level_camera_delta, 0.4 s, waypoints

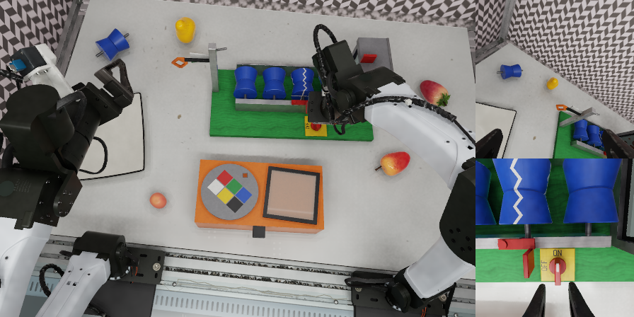R 205 710 365, 0 94 33, 100 1 -3, 22. L -228 506 324, 6 34 94, 84 -52 14, 92. Camera 799, 1 94 33, 100 -1 0

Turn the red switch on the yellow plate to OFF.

R501504486492500498499
